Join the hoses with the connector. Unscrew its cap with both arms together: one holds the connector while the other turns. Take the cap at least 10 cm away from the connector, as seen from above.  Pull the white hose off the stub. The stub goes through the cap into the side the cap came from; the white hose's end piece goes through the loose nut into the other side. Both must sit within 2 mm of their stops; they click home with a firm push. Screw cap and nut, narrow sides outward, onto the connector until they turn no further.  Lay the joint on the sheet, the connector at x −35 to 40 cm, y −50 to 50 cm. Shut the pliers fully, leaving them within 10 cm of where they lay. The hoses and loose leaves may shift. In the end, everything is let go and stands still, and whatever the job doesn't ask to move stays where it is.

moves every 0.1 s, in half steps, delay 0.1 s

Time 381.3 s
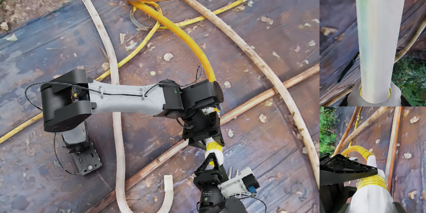C574 R539711274522542588551572453047 L540719283554567448583446516046

R499504497495496492490 L502504518507494500490
R499504497497498493490 L502504518507494500490
R499504497 L502504518507494500490
R499504497 L502504518507494500490
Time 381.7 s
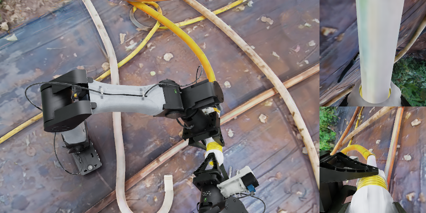C574 R538711274522542588556569454047 L540719283554567448583446516046

R499504497 L502504518507494500490
R499504497 L502504518507494500490
R499504497 L502504518507494500490
R499504497 L502504518507494500490
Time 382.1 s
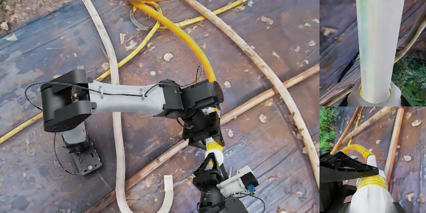C574 R538711274522542588557568454047 L540719283554567448583446516046

R499504497 L502504518507494500490
R499504497 L502504518507494500490
R498504499 L502504518507494500490
R498504499 L502504518507494500490
R498504499 L502504518507494500490
R498504499 L502504518507494500490
R498504499 L502504518507494500490
R498504499 L502504518507494500490
R498504499 L502504518507494500490
R498504499 L502504518507494500490
R498504499 L502504518507494500490
L502504518507494500490
R498504499 L502504518507494500490
L502504518507494500490
R498504499499500502516 L502504518507494500490
R498504499499500502516 L502504518507494500490
R502498501500498500511 L502504518506494502490
R507484504 L497506515505494503490
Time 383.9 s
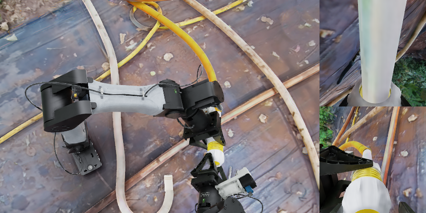C574 R538713273522544587554569452061 L541719284555566449582444516046

R506484506 L497506515505494503490
R506484506 L496508514504494505490
R502476487 L496508514504494505490
R496466466 L496508514502494504490
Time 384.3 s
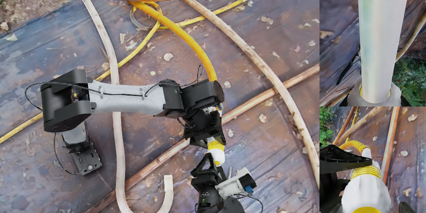C574 R537714273521544587554569452062 L541719284555567450581444515046

R493454452504498493500 L494508513502494504490
R492448450507496490500 L495508511502494504490
R485466469499492487500 L494508513502494504490
R480482487492488483500 L492508512501494506490
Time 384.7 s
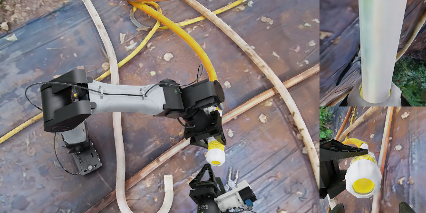C574 R535711265522546586551570450062 L541719284556567450581444515046

R470500490481486478500 L492510512501494506490
R465512484470486473500 L493510510501496506490
R461518479463484469500 L493510510501496506490
R465522473459482464500 L492508512501494506490
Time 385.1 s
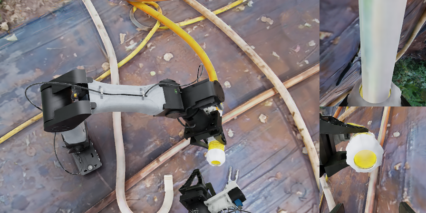C574 R528714262517555581557562446062 L541719284556567450581444515046

R468522465459480464500 L493508510501494506490
R468524460456478464500 L493508510501494506490
R470522459458476466500 L492508512501494506490
R472520455458474466500 L492510512501494506490
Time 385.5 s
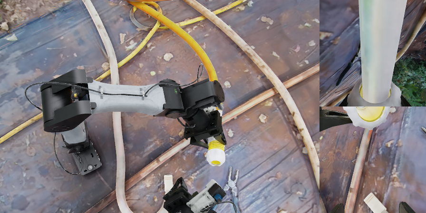C574 R518719256514571569570542442062 L541719284556567450581444515046

R472518451460472467500 L493508510501496506490
R475516450460472469500 L493508510501496506490
R490508465473478475500 L493508510501494506490
R495506471476480478500 L493510510501494506490
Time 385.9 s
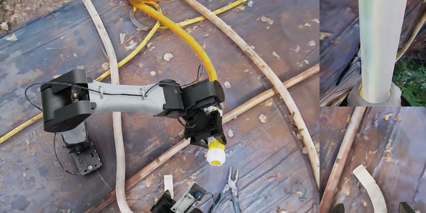C574 R511724248513583555581523447062 L541719285556567450581443515046

R492506471479482481500 L492510512501496506490
R490506472478482483500 L492510512501496506490
R494504477483486486500 L493510510501496506490
R498506482484488487500 L493510510501494506490
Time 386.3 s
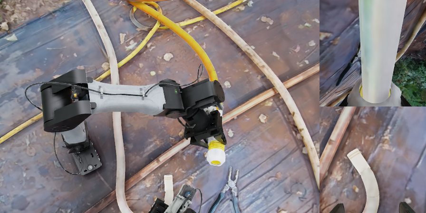C574 R508725244513588546587512453062 L541719285556567451581443515046

R500508486488490490500 L493510510501494506490
R499512487489490491500 L492510509501494506490
R494516487488492492500 L492510509501494506490
R491520485487492494500 L492510509501494506490
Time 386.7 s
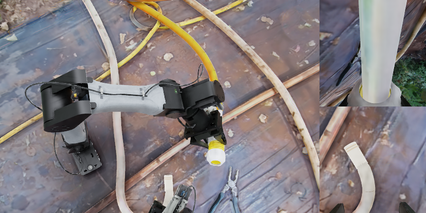C574 R507726242515589543590505457062 L541719285556567451581443515046

R489524483487494498500 L492510509501494506490
R494524484488496500500 L492510509501494506490
R494518487491498499500 L492510509501494506490
R495518490493498500500 L492510509501496506490
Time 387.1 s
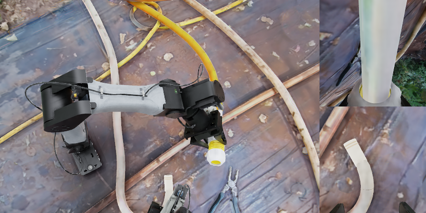C574 R507726242517590541591501460062 L541719285556567451581443515046

R495516490494498501500 L492510509501496506490
R494516491494498501500 L492510509501494506490
R494516491 L492510509501494506490
R495512492 L492510509500494507490
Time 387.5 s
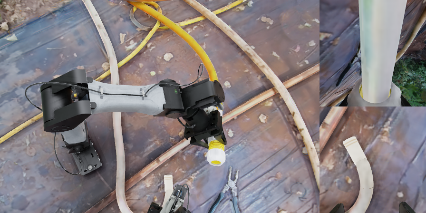C574 R507727241517590540592501460062 L541719285556567451581443515046

R498506496 L492510509500496507490
L492510509501496506490
L492510509501496506490
L492510509500496507490
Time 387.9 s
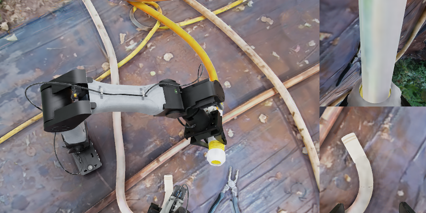C574 R506728240517591539592500460062 L541719285556567451581443515046

R496516507499500502488 L492510509500496507490
R493530515500500500488 L492510509501496506490
R492546523500500500494 L492510509500496507490
R493554526 L492510509500496507490
